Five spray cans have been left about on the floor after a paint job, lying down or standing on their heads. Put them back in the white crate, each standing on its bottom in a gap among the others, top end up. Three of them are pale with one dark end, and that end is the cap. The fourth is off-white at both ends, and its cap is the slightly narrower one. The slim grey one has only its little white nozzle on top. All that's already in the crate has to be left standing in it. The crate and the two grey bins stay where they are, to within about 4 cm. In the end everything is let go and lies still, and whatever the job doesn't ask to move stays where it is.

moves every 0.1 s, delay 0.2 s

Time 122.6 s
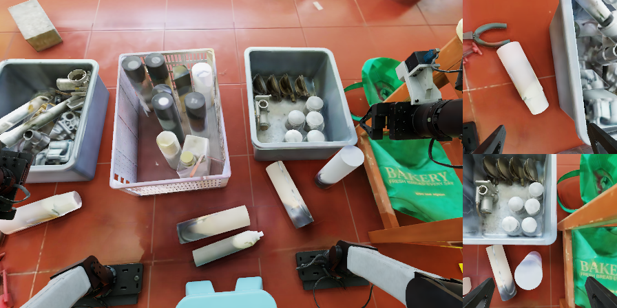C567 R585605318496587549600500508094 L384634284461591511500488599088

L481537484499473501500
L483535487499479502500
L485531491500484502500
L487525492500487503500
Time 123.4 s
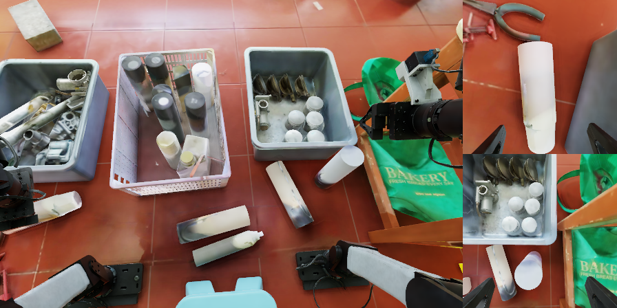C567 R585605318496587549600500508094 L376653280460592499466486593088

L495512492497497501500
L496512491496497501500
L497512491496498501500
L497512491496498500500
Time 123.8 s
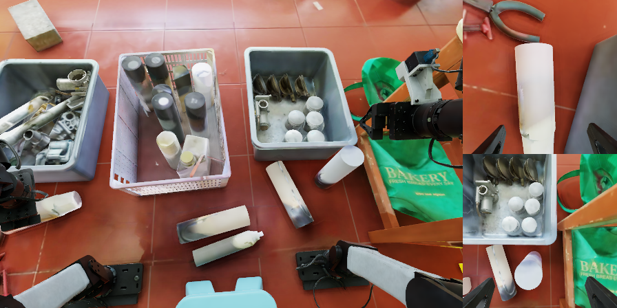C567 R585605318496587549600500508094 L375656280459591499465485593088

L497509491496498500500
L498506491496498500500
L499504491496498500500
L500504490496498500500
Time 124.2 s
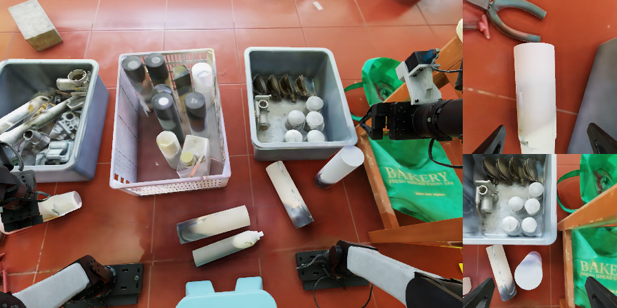C567 R585605318496587549600500508094 L374658281459591499465485592088

L501504490495499500500
L501504489495499500500
L501504489495499500500
L501504489495498500500
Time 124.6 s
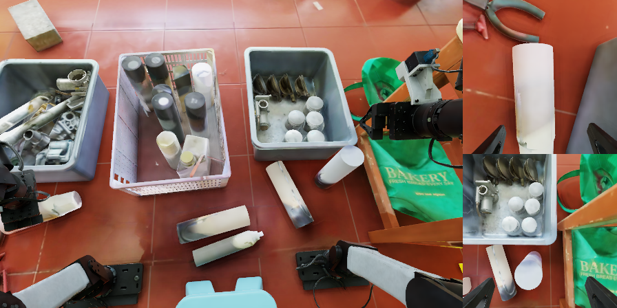C567 R585605318496587549600500508094 L374658281459591500465484592088

L501503490495498500500
L501503490495499500500
L501503490495499500500
L501503490495499500500
L501503490495499500500
R492497500502496501500 L496517487494498500500
R483494501504491502500 L492531485493497499500
R482494501504490503500 L491532487494497499500
R472490500506486504500 L489530494496499500500
R466486500508482505500 L488527500
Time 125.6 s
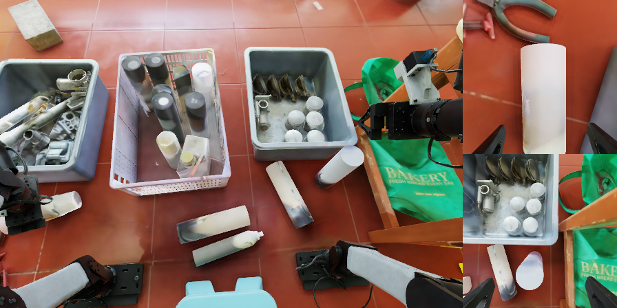C567 R583605318493587550599501512094 L374666276461592492461491592088

R458483499511478507500 L489526501
R457481499512477507500 L491523500
R456481499512477508500 L492512502501501502460
R455481499511476508500 L493505502501501502460
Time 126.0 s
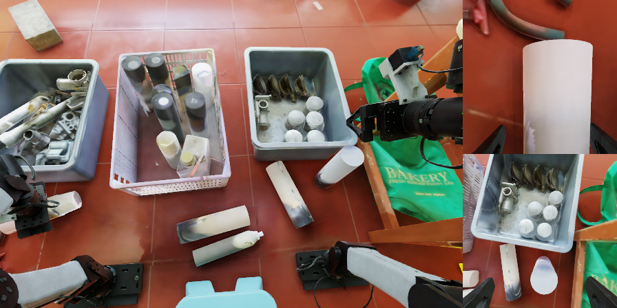C567 R573602318481583553596504529094 L372675276461592491461493592088

R455482499511476508500 L495501501501501502460
R455482499511476508500 L498501498499501500460
R455481498512476508500 L499502497499501500460
R456480497512476508500 L499502497499501500460
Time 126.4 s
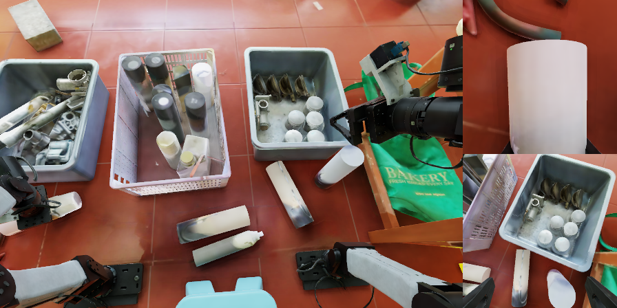C567 R560598318464576554587506549094 L370675277459591493461490592048

R458481496512477508500 L498487498499501501460
R460481496511477508500 L497472499
R468484496509482507500 L496468500
R471485496508483507500 L500456503503501501490
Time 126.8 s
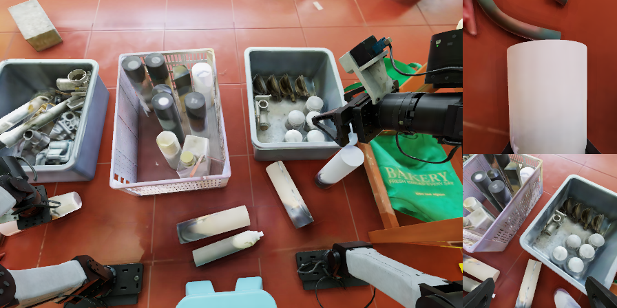C567 R548594317448569551574506567094 L371675276460591492461492592048

R472486497508484506500 L507452503505502500490
R470487497508483506500 L515449501506502497490
R476489499506486505500 L515460501504502496490
R476490499506487505500 L521465504505503494490
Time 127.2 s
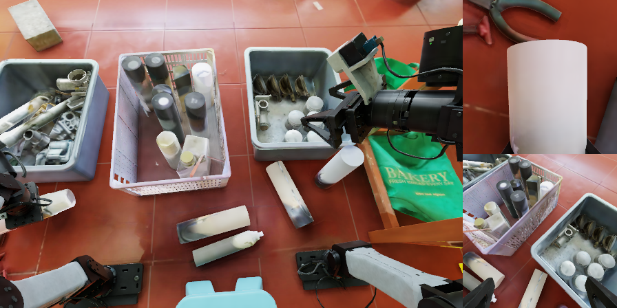C567 R541590316438563547563504577094 L372663276460591495462488592048

R475489499506486506500 L528467508506504492490
R472486497508484506500 L534462511508505490490
R477488498507487506500 L527464510508503492490
R476488497507487506500 L528466511509503491490
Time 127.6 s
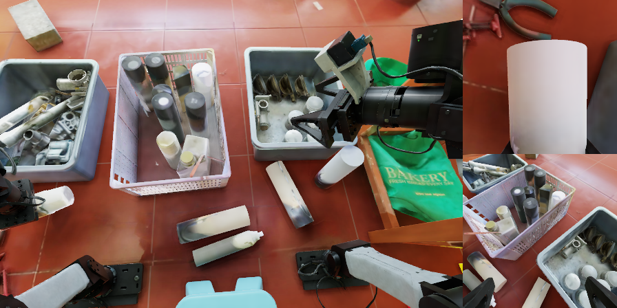C567 R535589315431559542554503584094 L378654278466594499465488593048

R475487497507486506500 L533469511508503489490
R472488496507484506500 L539466514509504488490
R477490497505487505500 L532470512508503490490
R477488497506487506500 L532469512509502490490
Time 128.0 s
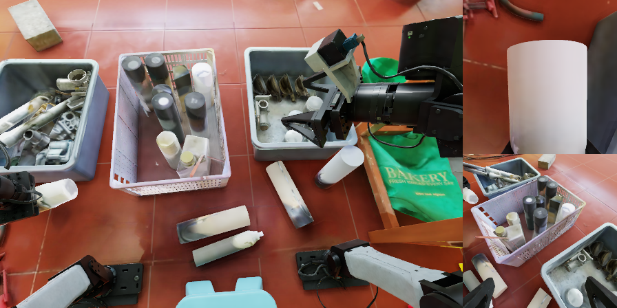C567 R529587315425555537545501589094 L386646281475597506468486594048

R476485495508486506500 L535469511509502488490
R472483494509484507500 L540465515510503487490
R476485495508486506500 L533469512509503489490
R477484496508486506500 L534469512509502489490
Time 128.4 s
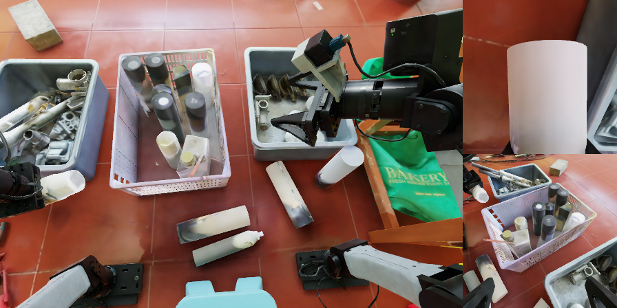C567 R523586314420551530535498594094 L395639285484598513470483594048

R476484495508486507500 L536469512509503487490
R473483494508485507500 L541465514510504486490
R477485494507487506500 L534470512509503488490
R477485494507487506500 L535471512508502487490
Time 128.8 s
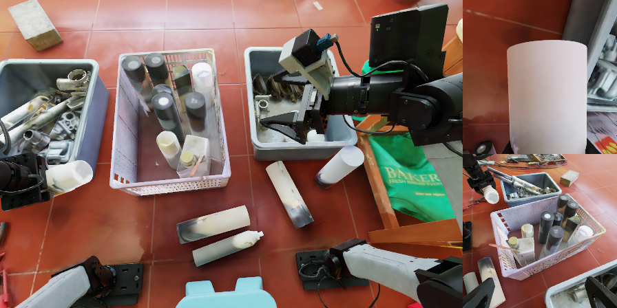C567 R517585313415547524524495597094 L404631288494598520473480594048

R476485493508486507500 L537471512508503486490
R473485492508484507500 L542466515509504485490
R478486493507487507500 L535471513508503487490
R477486494507487507500 L536471513507503486490
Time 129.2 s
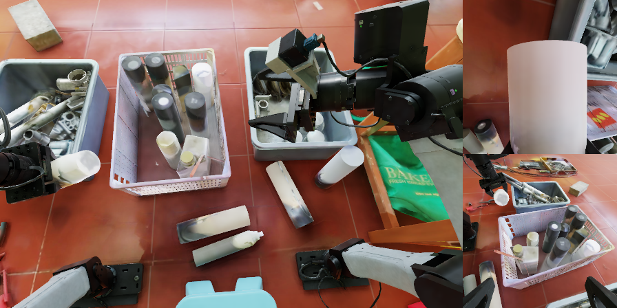C567 R510583312411543516514491599094 L413624292504597526475476594048

R476486492508486507500 L538471514507503485490
R472486491508484508500 L543467516508504483490
R477487493507487507500 L537471513508503485490
R476487492507487507500 L538471513508503484490
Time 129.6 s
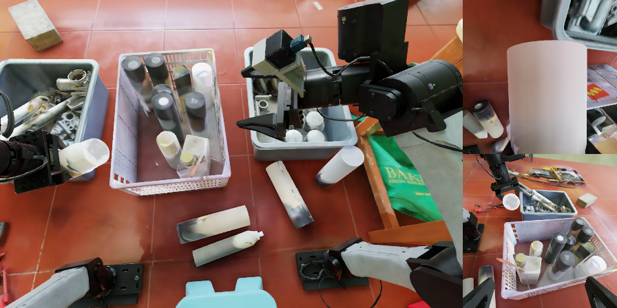C567 R504582311408539508503486599094 L423618296515594530476474594048

R474486491508486507500 L540471514508504483490
R470486490508484508500 L546467517509506482490
R475489491507487507500 L539470515508505484490
R471491491507487507500 L541471517509505483490
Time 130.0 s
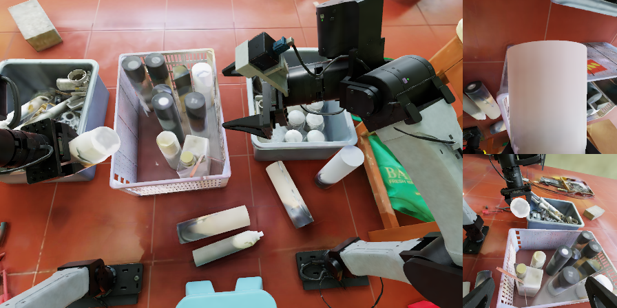C567 R497580309406535500493481598094 L432612299527591533477473593048

R465491489507487507500 L543473519509506481490
R460492488507486508500 L547472521510507480490
R461496490506489506500 L544473521510507481490
R466497493505493505500 L539474520510506483490
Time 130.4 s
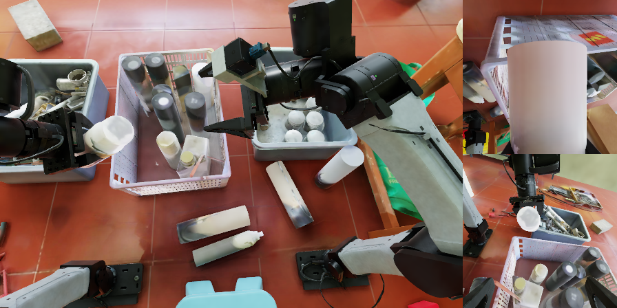C567 R487581306406531491482476595094 L442609303539586534479473594048

R471495494504495505500 L534475517509505484490
R475494497503498504500 L529476515508505486490
R482494500502499503500 L524477511508504487490
R485495501 L518478508507503490490
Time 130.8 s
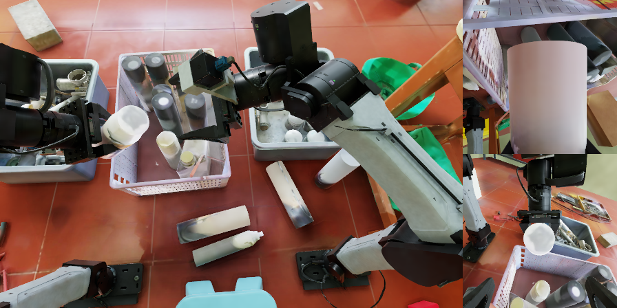C567 R478582304406529485476472593094 L450608307548581535479472594048

R487496501 L515478506507503491490
R487497499 L513480504506503492490
R486497499 L513480504506503492490
R487497499 L512480504506503493490
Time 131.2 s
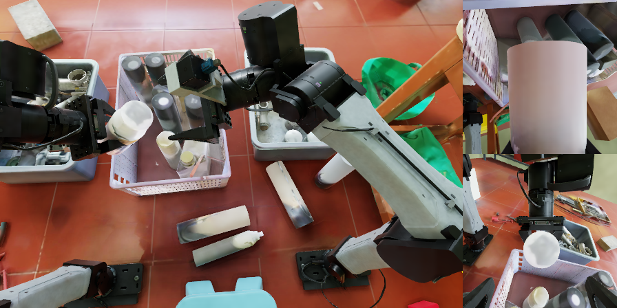C567 R474583304405529485476471593094 L451607308550579535479472594048

R487497500 L512481504506503493490
R489497500 L512481504506503493490
R491496500 L512481503506503493490
R494495500 L512481503507503493490
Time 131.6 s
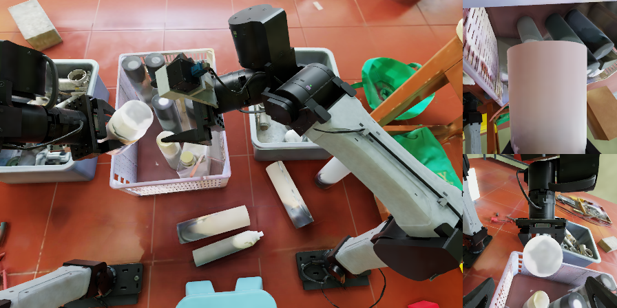C567 R472584303406529485476471593094 L451607308550579535478472594048

R495495501 L512481503507504493490
R495495501 L512481503506504493490
R496495500 L512481502506504493490
R496496500 L511481502506504493490
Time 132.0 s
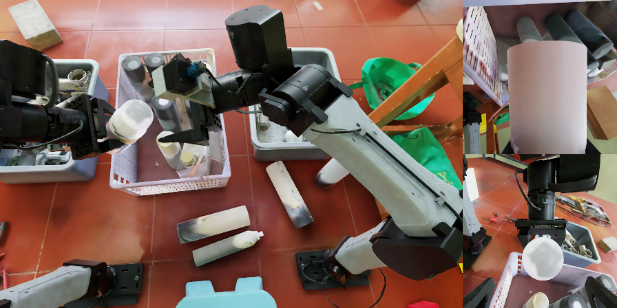C567 R471583303405529485477471593094 L452607309551579536478472593048

R496496500 L511481502506503494490
R496496500 L511481502506503494490
R496496500 L511482502506503494490
R496496500 L511482503506503494490
R496496500 L511481503506503494490
R496496500 L511481503506503494490
R496496500 L511482503506503494490
R497496499 L510482503506503494490
R498497499 L510482503506503494490
R499498499 L510482503506503494490
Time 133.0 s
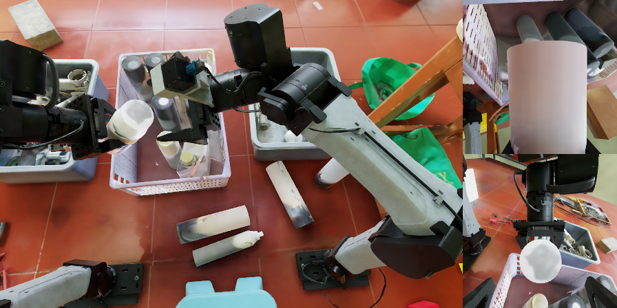C567 R470583303405528485477471593094 L452607309551579535479472594048

L510482503506503494490
L510482503506503494490
L510483503506503494490
L508486502504502495490
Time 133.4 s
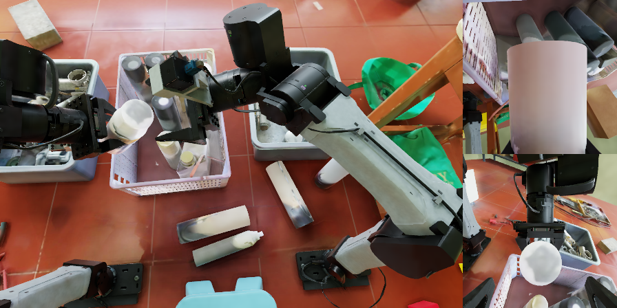C567 R470583303405528485477471593094 L452606309552578536479471593048

L505491500503501497490
L503494499
L502495499
L502496499
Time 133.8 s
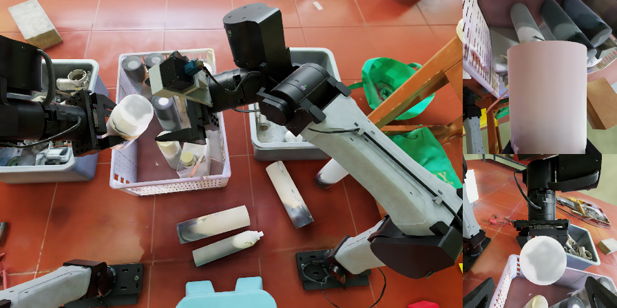C567 R470582303405528485477471593094 L454603310555575537479469593048

L502496499
L502496499
L502496499
L502496499
L501496499
L501496498
L501497498
L501497498
L501497498
R489500499500500500485 L501497499
R478500497500500500485 L501497498
R472501496500500500492 L501497498
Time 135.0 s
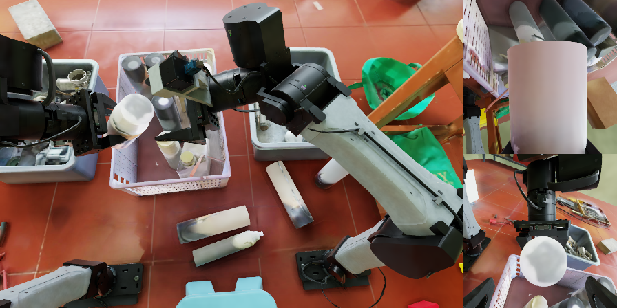C567 R470582303405528485477471593091 L454603310555574538479469593048

R474504497 L500497498
R481504500 L500497498
R486502502 L500497498
R492500502500502501460 L500497498
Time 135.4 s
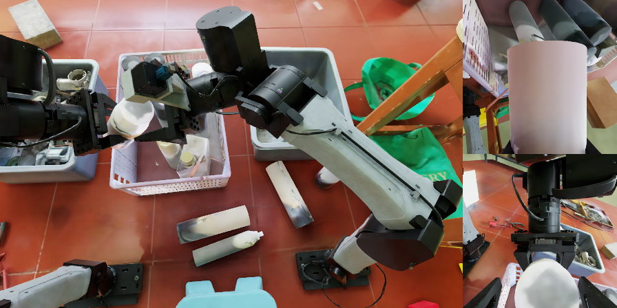C567 R460583301405528483475471592080 L454603310555574538479469593048

R497499502500502501460 L500497498
R499499502500502500460 L500497498
R500501500499500500460 L499498500
R500500500499500500460 L500498500
